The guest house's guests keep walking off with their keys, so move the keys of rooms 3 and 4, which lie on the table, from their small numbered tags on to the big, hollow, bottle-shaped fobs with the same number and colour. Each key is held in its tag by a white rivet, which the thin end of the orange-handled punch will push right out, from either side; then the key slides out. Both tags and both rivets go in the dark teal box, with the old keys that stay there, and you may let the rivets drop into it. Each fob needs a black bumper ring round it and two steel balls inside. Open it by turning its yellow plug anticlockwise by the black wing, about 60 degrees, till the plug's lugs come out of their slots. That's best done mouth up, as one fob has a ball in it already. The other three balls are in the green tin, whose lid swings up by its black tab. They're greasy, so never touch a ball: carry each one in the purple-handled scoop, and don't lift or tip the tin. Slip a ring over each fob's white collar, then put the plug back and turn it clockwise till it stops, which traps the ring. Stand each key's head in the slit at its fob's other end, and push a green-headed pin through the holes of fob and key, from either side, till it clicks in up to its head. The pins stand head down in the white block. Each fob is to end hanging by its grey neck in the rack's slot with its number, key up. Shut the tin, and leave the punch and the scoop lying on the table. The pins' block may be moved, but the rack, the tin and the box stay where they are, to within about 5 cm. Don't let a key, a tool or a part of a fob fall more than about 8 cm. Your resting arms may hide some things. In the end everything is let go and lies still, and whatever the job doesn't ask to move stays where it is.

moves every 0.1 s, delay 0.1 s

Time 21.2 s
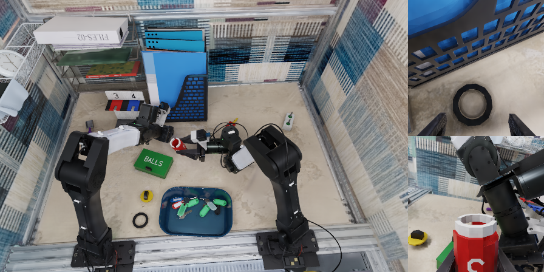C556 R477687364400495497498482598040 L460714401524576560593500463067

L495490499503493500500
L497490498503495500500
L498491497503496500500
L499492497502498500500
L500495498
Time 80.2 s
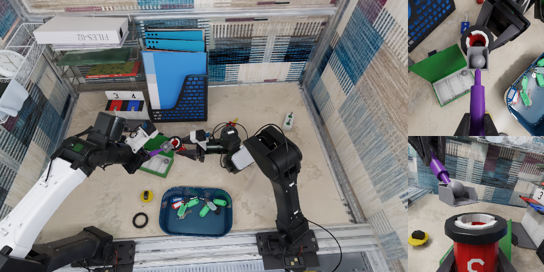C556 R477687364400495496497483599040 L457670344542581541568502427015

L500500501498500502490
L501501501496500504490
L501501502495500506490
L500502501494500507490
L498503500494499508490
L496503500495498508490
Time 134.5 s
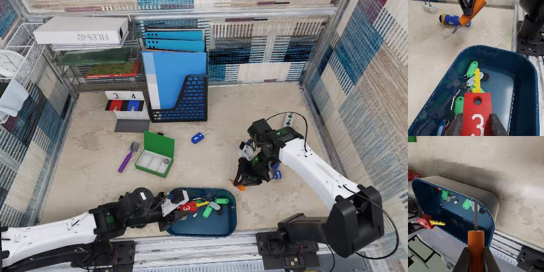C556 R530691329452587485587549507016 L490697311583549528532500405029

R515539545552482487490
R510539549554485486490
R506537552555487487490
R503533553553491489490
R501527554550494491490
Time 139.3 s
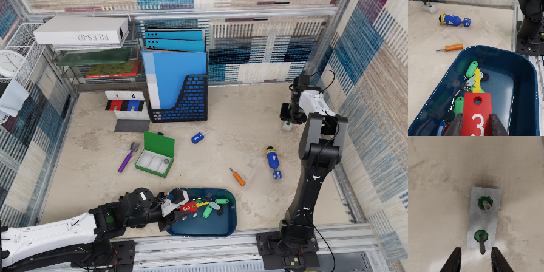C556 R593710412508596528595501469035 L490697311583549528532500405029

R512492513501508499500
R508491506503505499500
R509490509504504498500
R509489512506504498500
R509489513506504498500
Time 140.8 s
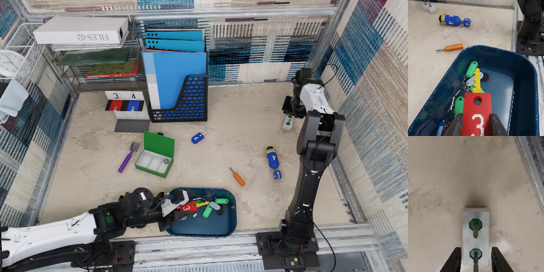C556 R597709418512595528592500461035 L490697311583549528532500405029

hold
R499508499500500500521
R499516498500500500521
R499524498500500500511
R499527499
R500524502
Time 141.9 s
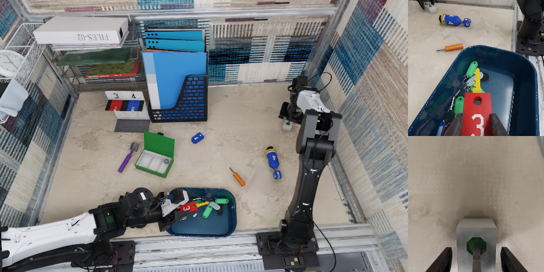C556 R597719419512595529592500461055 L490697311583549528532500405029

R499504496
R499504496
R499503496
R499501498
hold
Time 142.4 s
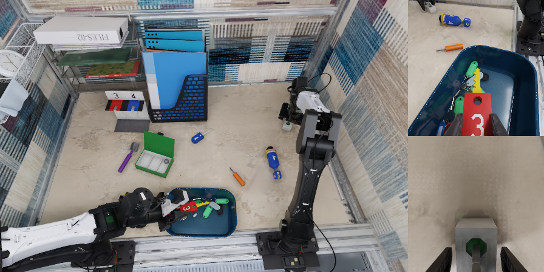C556 R597720418512595528592500461055 L490697311583549528532500405029

hold
R500498500
R500498500
hold
R500498500
R500498501
R500498501
R500498501
R500498501
R500498501
R500498501
R500498501
R500498501
R500498501
R500498501
R500498501
R500498501500500500460
R500498500500500500460
R500498500500500500463
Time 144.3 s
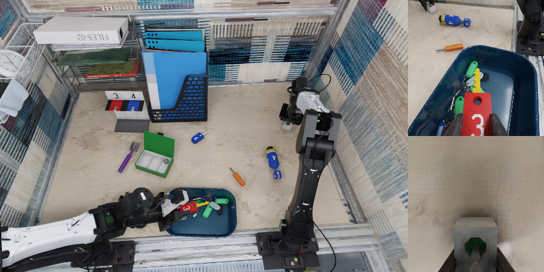C556 R597720418512595528592500461037 L490697311583549528532500405029

R500498501500500500465
R500498501500500500465
R500498501500500500465
R500486501
R500474501
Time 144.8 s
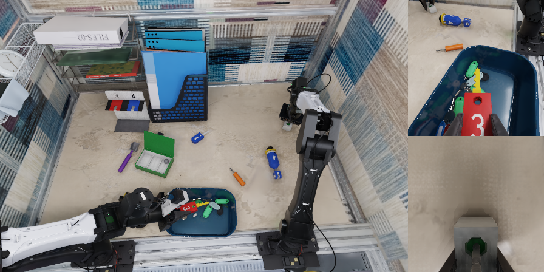C556 R597720417512596527592500461036 L490697311583549528532500405029

R482470493501497500490
R463470484501494500490
R442479472500490500490
R428486468500487500490
R425493468501487500490
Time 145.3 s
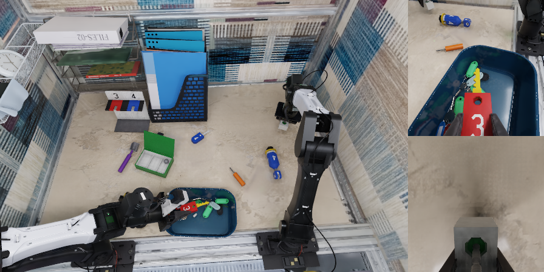C556 R586712412510596526594499467036 L490697311583549528532500405029

R429497471503488500490
R433498472504490500490
R434497473505490501490
R433496474505490501490
R432496474505490501490
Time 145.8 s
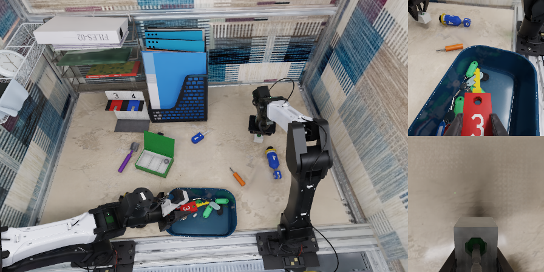C556 R559713397506597525599498485036 L490697311583549528532500405029

R432497473504491501490
R433499471504491501490
R435500470503492501490
R437500470503492501490
R450505476503494501490
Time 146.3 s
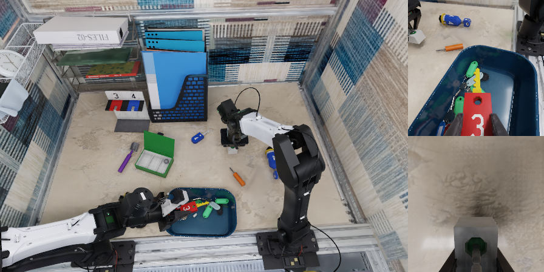C556 R527713382499596528600499505036 L490697311583549528532500405029

R463511482503496501490
R483517491
R496522497
R502523501
R503522501
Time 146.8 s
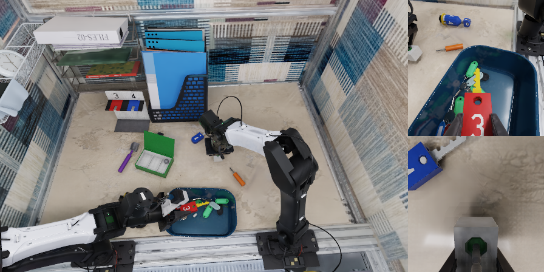C556 R514716376496595530599501512036 L490697311583549528532500405029

R503517501
R503513500
R503511500
R503511499
R504511498
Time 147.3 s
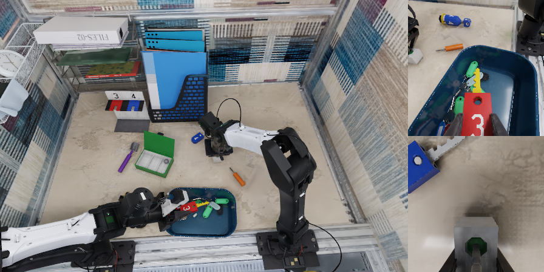C556 R514718377495595531599501511036 L490697311583549528532500405029

R504511497
R504510497
R502506499
R501502501
R500502500
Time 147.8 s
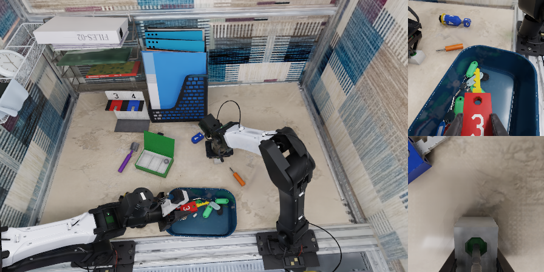C556 R515720376497595530599500511036 L490697311583549528532500405029

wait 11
R500501500500500499521
R501501500500500499521
R501501500500500499519
R501498499
R501496498
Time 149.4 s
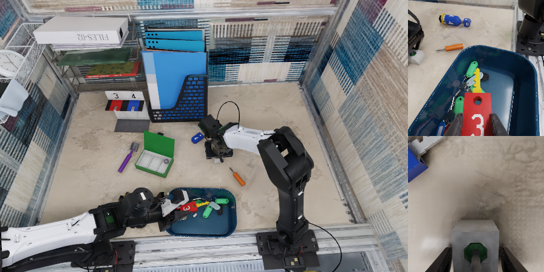C556 R515721377497595531599499510055 L490697311583549528532500405029

R501496498
R501483496 L500499501501504497490
R500471493 L500497502502509494490
R506457476496500508500 L501495503503517488490
R509445463493500516500 L503492501504525484490
R513444444490500525500 L506489497504531481490
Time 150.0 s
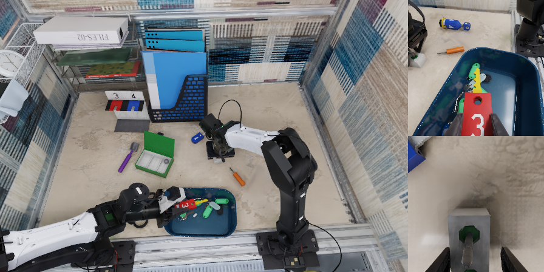C556 R517716373497596528599501510055 L488697315587544524527499404029

R517453430485500530500 L508485492504535479490
R518463421483498533500 L508480488505533479490
R514465419484497536500 L507476487506529479490
R505464421487495541500 L506476488506522483490
R497463422489493545500 L505479492506515488490
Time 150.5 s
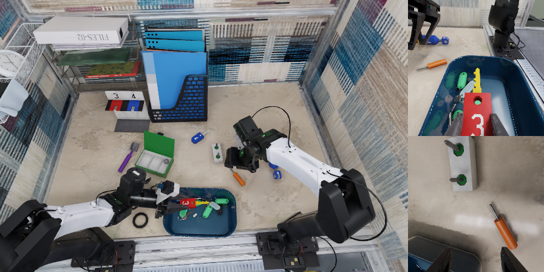C556 R529699349465592518593535503055 L489698315596528497499495400029

R485468430490490547500 L504483495505509492490
R475472437490487549500 L503488497503505495490
R463476448490484549500 L502493499502503497490
R457477456490482550500 L501495500501502498490
R452475466491479548500 L501496500
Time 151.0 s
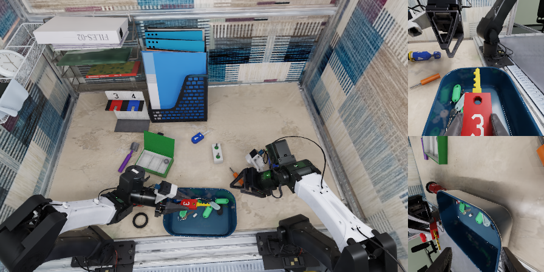C556 R527694325424565503565576496055 L490694314597521490489500401029

R450473471492477547500 L501498501
R451472479496480538500
R455474486500486528500
R469471496504491520500
R481469503507495515500
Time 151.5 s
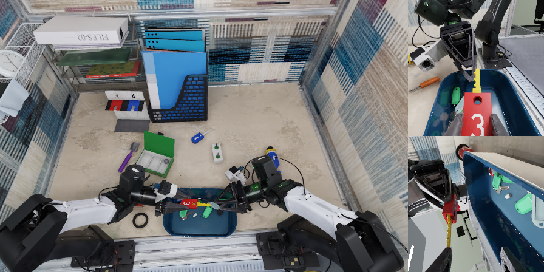C556 R512696314407531478534594490055 L491693314597520488488500401029

R491474505506498511500
R495481500504497508500
R497486498503496507500
R498488496503496506500
R499491496503496504500
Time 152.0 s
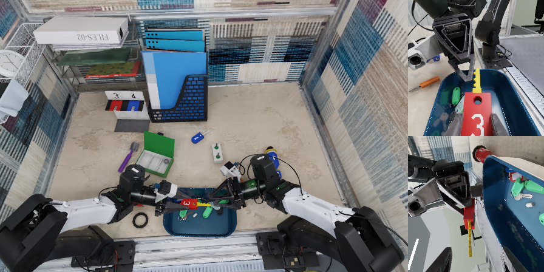C556 R508691316405523479525597493055 L491693314597520488488500401029

R500495496502497502500
R500497497
R500498498
hold
hold
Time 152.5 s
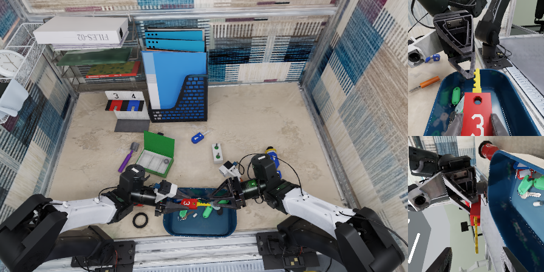C556 R508689315405521477522597495055 L491693314597520488488500401029

hold
hold
hold
R499499502
R499499502
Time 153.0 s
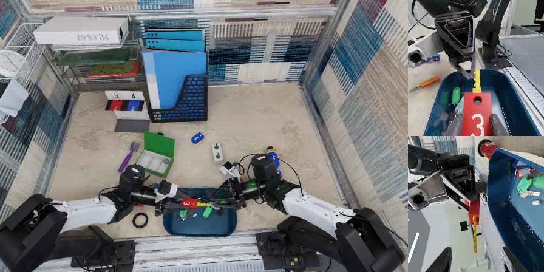C556 R508689314405521477523597495055 L491693314597520488488500401029

R499498502
R499499502
hold
hold
hold
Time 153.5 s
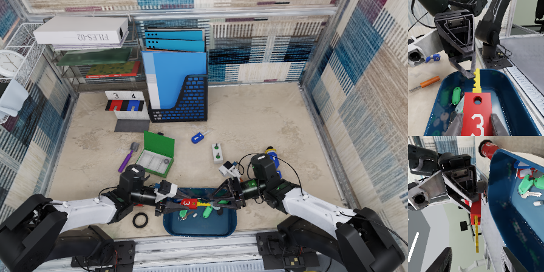C556 R508689314405521477523597496055 L491693314597520489488500401029

R494501499499501498471
R488501497499501496471
R484502497499502496484
R483502501500503496500
R484503505500504498500
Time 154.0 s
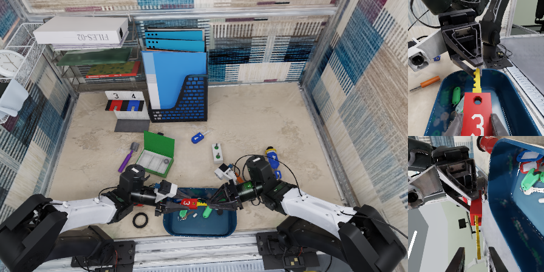C556 R505689311407524473526597496027 L491693314597520489488500401029

R484503506500505499500
R489501507501505500500
R494499507501504501500
R498498507501504501500
R499500505500503501500
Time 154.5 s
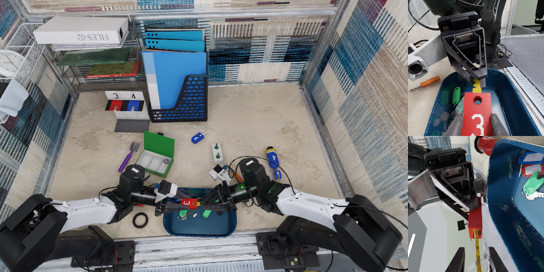C556 R500690311407525475527596495027 L491693314597520489488500401029

R500500504
R500501503
R501502502
R501503501
R502504500
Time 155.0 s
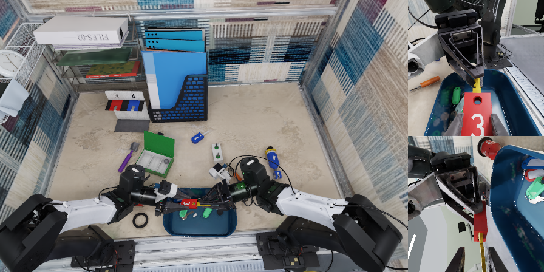C556 R500689312406524477526597496027 L491693314597520489488500401029

R501504499
R501503499
R500502499
hold
hold
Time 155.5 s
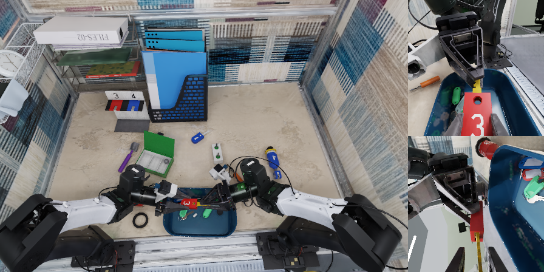C556 R500690312406525477526596495027 L491693314597520489488500401029

hold
hold
R500500500500500500473
R500500500500500500473
R500500500500500500490
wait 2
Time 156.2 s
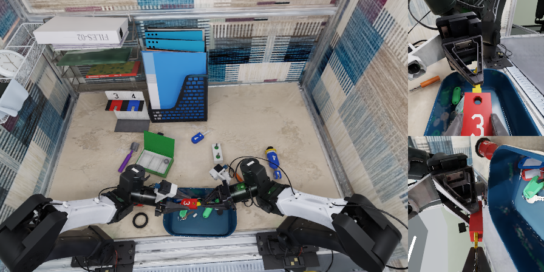C556 R500690312406525477527596495003 L491693314597520489488500401029

hold
R504499499
R508498499
R516496497
R522494495
R526494493
R527494491 L500501497
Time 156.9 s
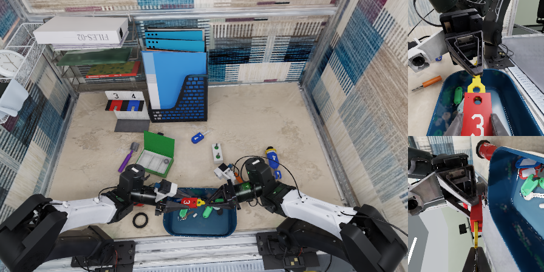C556 R504689313405524480526596495003 L491693314597520490489501401029

R518497488499496499498 L499501497
R510498488498494499498 L499501497
R503497490498494499498 L499501498
R501493493499495501498 L500501498
R500492495500496502498
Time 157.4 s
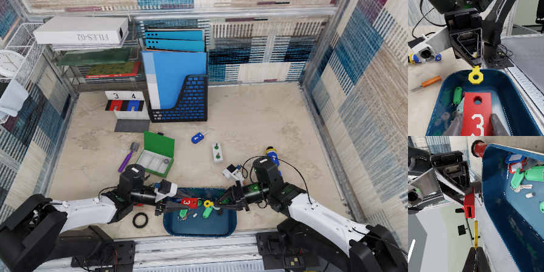C556 R510690312406527480528596494003 L491693314597520489489500401029

R500491496501497502498
R499492497501497502498
R499493499
R500497499
hold
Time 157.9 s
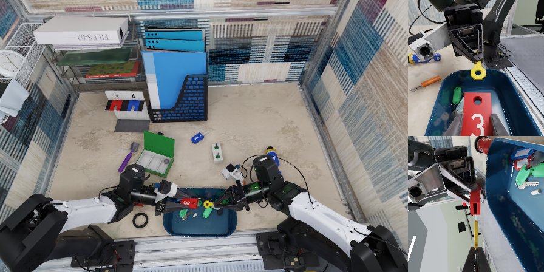C556 R510687311406525477527596495003 L491693314597520489489500401029

hold
hold
hold
R506500511500503497498
R512499521500506494498
R521496537500509489498
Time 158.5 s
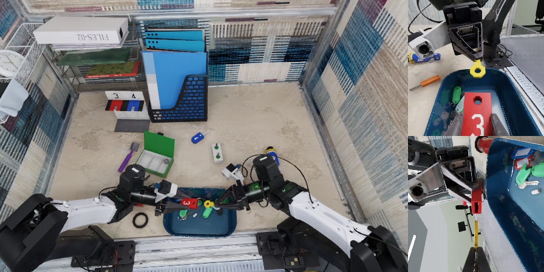C556 R511687312406526478528596495003 L490694314597520489489500401029

R528498543498509486498
R535502546495507483498 L507504504499497506490
R538505544492505483498 L515509508498493512490
R540505541490503484498 L521516511499488523490
R540504539489501485498 L523520515501484531490
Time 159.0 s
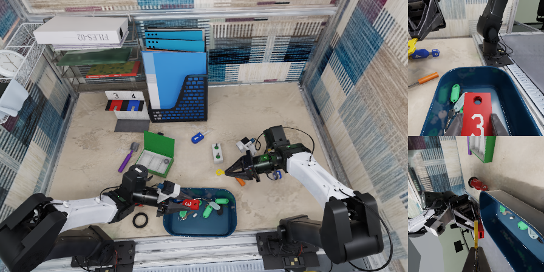C556 R521682338409540493541591488003 L493695314596525490490497401029

R538503535488499488498 L513525513505481538490
R535503532486498491498 L500528510508481543490
R528503521486497494498 L486534506511483542490
R522502512486497496498 L477537505513485539490
R512502497488497498498 L477540507510489528490
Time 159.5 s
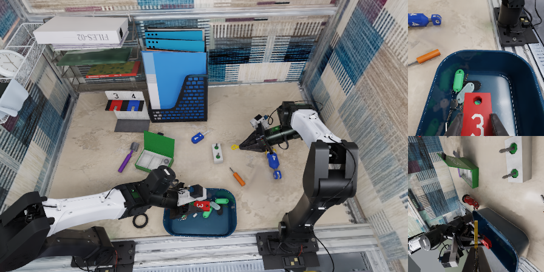C556 R534681361413549493549585481003 L500702314579561504504502400029

R506502490490498498498 L482538509507492518490
R502504486491498498498 L489525511505494510490
R502504488492499498498 L493514508504497505490
R502504490493499499498 L499500508505498501490
R502504491493500499498 L501497507505499500490
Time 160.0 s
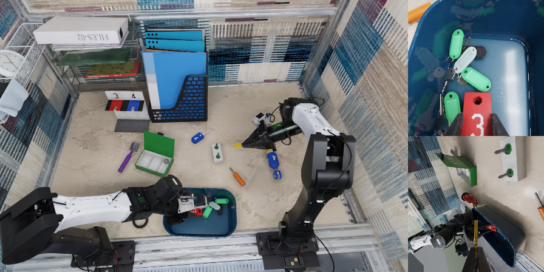C556 R536681361414550490551584479003 L494713314564576511509506401029

R501504493494500499498 L500497505504499500490
R501504495495500499498 L500498505503499500490
R501504497496500499498 L500498504
R501503498 L500498503
L500498502
